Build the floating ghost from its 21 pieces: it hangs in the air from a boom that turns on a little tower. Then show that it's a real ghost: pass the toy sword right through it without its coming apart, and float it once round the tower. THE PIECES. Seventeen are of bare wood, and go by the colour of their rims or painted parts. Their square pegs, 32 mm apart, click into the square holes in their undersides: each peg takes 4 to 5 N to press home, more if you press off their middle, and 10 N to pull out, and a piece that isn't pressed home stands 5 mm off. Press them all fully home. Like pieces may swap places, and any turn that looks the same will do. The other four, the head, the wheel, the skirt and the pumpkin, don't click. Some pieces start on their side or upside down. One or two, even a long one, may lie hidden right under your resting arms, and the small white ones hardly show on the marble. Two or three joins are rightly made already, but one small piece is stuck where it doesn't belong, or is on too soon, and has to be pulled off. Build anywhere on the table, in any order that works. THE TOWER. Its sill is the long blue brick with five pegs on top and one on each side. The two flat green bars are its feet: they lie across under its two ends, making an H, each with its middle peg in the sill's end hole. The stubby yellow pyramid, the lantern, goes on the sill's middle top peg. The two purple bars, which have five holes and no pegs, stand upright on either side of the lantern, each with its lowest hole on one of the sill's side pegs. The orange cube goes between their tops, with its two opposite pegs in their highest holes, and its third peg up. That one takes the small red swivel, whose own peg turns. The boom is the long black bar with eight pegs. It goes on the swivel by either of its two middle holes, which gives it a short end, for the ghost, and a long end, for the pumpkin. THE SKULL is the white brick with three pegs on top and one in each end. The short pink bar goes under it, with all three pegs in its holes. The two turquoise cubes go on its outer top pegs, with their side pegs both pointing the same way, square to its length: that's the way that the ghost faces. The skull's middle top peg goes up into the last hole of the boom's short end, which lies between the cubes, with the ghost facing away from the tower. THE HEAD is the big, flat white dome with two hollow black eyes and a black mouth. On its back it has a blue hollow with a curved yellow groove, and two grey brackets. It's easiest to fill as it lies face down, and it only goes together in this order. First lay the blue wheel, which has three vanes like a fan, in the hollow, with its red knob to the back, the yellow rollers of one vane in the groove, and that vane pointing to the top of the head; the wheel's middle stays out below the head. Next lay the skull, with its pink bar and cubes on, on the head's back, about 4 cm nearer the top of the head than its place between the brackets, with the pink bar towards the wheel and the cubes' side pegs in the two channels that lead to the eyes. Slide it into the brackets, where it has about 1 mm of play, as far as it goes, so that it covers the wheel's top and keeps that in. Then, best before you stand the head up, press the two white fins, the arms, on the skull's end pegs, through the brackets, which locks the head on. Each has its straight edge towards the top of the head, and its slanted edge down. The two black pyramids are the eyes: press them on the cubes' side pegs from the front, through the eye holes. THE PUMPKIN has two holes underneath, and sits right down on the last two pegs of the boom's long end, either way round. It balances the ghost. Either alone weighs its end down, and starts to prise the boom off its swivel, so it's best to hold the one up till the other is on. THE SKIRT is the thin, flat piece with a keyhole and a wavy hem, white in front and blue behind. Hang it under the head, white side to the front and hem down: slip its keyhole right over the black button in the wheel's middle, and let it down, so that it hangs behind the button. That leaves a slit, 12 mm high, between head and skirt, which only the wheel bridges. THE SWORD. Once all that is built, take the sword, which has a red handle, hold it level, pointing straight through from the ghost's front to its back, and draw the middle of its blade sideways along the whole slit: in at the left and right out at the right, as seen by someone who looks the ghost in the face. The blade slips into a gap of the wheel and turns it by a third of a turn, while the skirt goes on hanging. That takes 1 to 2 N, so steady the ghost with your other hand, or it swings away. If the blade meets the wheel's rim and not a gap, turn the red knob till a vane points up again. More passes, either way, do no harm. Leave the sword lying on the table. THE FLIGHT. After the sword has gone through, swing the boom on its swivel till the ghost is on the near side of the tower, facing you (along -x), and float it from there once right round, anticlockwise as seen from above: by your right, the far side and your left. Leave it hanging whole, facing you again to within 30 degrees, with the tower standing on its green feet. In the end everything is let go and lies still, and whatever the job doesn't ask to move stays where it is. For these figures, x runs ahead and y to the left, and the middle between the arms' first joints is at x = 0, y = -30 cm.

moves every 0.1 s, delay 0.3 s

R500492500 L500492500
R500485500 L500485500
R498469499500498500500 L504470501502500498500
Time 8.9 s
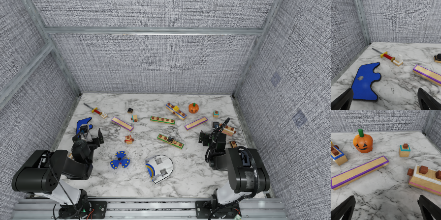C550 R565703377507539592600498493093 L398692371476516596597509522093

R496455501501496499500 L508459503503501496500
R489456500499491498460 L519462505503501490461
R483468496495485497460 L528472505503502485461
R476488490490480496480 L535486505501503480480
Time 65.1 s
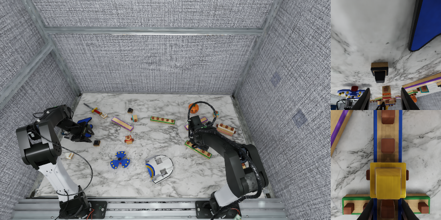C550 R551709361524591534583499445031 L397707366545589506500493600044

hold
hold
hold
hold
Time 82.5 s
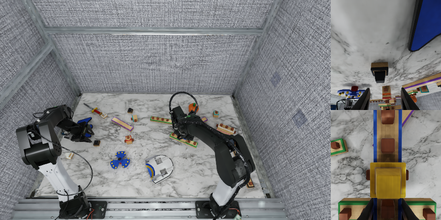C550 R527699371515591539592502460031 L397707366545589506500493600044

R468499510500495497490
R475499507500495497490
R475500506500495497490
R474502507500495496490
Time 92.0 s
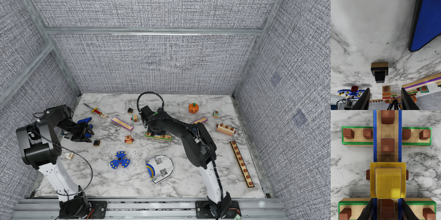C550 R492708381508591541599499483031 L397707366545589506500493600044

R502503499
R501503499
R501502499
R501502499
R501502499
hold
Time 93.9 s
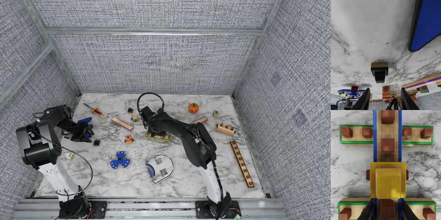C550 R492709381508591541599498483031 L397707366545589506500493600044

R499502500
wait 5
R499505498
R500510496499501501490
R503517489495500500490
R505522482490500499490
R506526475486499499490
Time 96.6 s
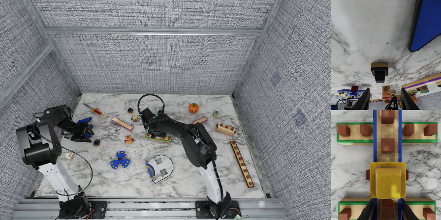C550 R492712381508591542598500483031 L397707366545589506500493600044

R513539462478498495490
R513539462478498495490
R513539462478498495490
R513539462478498495490
R513539462478498495490
R511534467481498496490 L504496499501502502510
R509528472484499496490 L509491499502505504510
R506518483490499498490 L518483499504511508505
R503507493496499499490 L525474499507516511500
R502504495497500499515 L529469498509520514500
R501501498499500500515 L528469496510521515500
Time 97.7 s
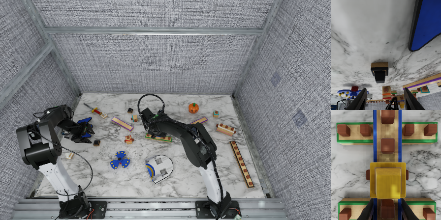C550 R492712381508591542598500483031 L398707366544590505502493600053

R501502497499500500513 L526473496510520516500
R501502497 L525477497511520517500
R501500497 L524480497511520517500
R500497497 L524481498512520517500
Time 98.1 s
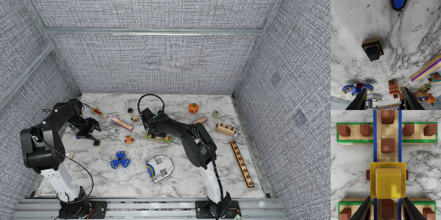C550 R492712381508591542598500483044 L409699367535594505523486596053

R499487492 L524483499513520516500
R498477487499499500500 L524484501514519516500
R503463487498496498500 L523486502516519516500
R505449488498494497500 L522486504516518515500
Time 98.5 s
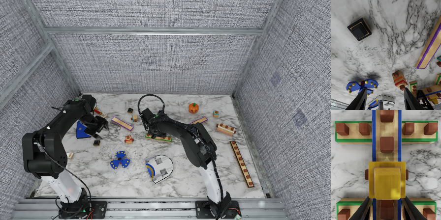C550 R493712381508591541598499483044 L420693365523597507546483587053

R505448493500494498500 L514488506514513512500
R511447498499489496509 L515488509515513512500
R521451500496484491509 L518489508517514512500
R519461500496486492505 L514489508515511510500
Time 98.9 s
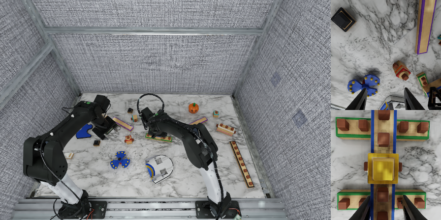C550 R493707378509591539599496485044 L430690363513598513565482574053

R524462502495484491500 L520488508517513510500
R526464500494480489500 L523487511519515511500
R527462501493476488500 L528488510521517512500
R528461503492475488500 L533487510523518512500
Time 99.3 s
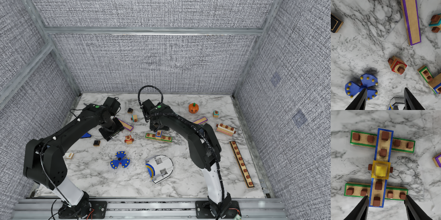C550 R497696380510591540599490498053 L437689363506598520577483562053

R528465502492474488500 L532488512524517512500
R528469501491473488500 L532488514526517511500
R528478499489472487500 L534490516527517510500
R527480500488472487500 L536490516528516509500
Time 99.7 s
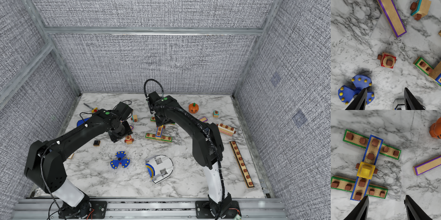C550 R504687384513592537596479518053 L448689361501595531589485544053

R527485501488472488500 L540490517529516508500
R526492501487472488500 L542490518530516506500
R526499499486472488500 L543494518530515505500
R524500500486472488500 L544499518529514505500
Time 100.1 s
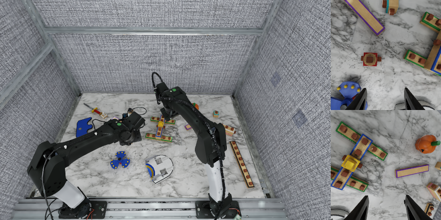C550 R513678387515592536586470541053 L459692360499588547597489522053

R516501498489478492500 L534497518524509503500
R515501500490479493500 L534498518524508502500
R516502501490478493500 L536498517525508500500
R514501502491481494500 L532498515523507500500
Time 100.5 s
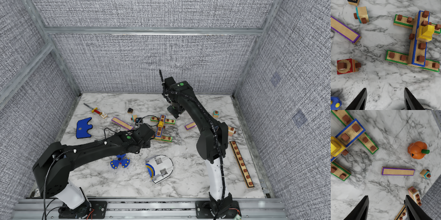C550 R522676390517593532570466563053 L472695360504578563600494501053

R517503505491480494500 L534502512522507499500
R519505506491477493500 L534501513522506498500
R521508507490474493500 L529499513520504496500
R523510508489473492500 L523496512517503496500
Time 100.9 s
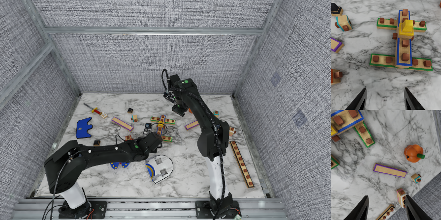C550 R527676393518594530555465576053 L481701361509569572599499489053

R523512508488472493500 L515488511514500495500
R523514506487471493500 L511483511512499495500
R523517501486471493500 L506484509510498496500
R523519499485471494500 L505487507508498497500
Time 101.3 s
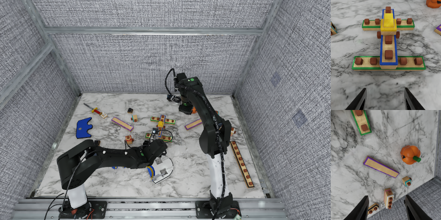C550 R535677397519594527534467588053 L488706362513561578598502482053

R522522499485471494500 L504488506507498497500
R522526500485471495500 L504489506507498497500
R522531502485471495500 L504489506507498497500
R522535504485471496500 L504489506507498497500
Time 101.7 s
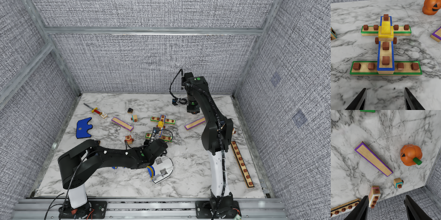C550 R543681400520595523508475596053 L489705363515558580598501482053

R520537504486472497500 L503490505507498497500
R517536503488475498500 L503490505506498497500
R513532501489478499500 L503492504505499498500
R508527501491482500500 L502493504505499498500
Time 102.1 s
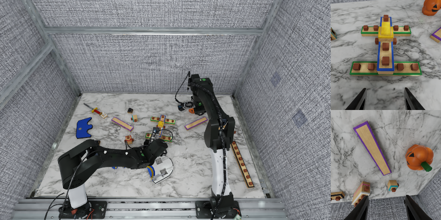C550 R552688402521596518482486597053 L489704363515557581598501482053

R505524500492486500500 L502493504505499498500
R503522497493489500500 L502493504505499498500
R503520495493491501500 L502493504504499498500
R503518494493493501500 L502493503504498498500
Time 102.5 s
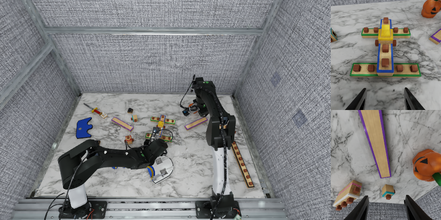C550 R557696405520597516463493593053 L489704363515556581598501482053

R503516495494495501500 L502493503504498498500
R503517494493496501500 L502493503504498498500
R502519493493496501500 L503493503504499498500
R502518492493496501500 L503494503504499498500
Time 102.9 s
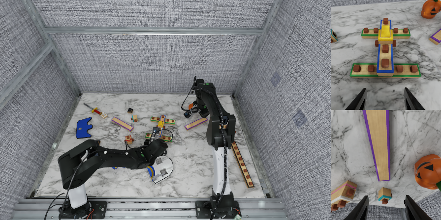C550 R558699406520597516456494589053 L489704364515556582598501482053

R501515492493497502500 L503494503503499498500
R501512492494498502500 L502495503503499498500
R500510492494499502500 L502495503503499498500
R500509492494499502500 L502495503503499498500
